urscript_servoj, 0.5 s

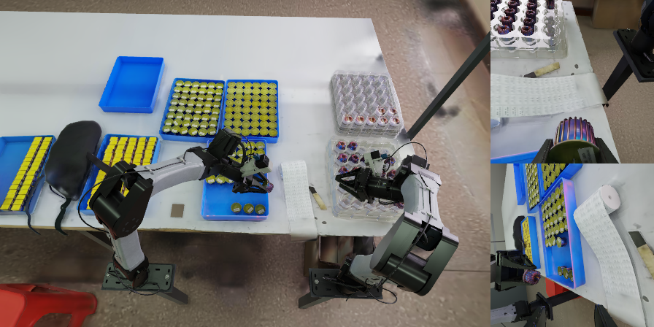R joints -29 80 53 -63 -59 -10, 262 -291 143, 41 75 -52, -10 -53 -84, 39. L joints -39 105 68 -16 51 37, 254 -62 115, -19 -85 -50, -98 15 13, 33. Camera -136 -14 913, 51 1 -86, 3 -100 0
servoj([-0.5042, 1.4022, 0.9239, -1.0964, -1.0264, -0.1676]) # right
rq_move(147) # right
servoj([-0.6786, 1.8381, 1.1947, -0.2717, 0.8909, 0.6426]) # left
rq_move(162) # left

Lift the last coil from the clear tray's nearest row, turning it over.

servoj([-0.6467, 1.5156, 1.1079, -1.2319, -0.7177, -0.3854]) # right
rq_move(150) # right
servoj([-0.6728, 1.7583, 1.2399, -0.5914, 0.6579, 0.7707]) # left
rq_move(193) # left
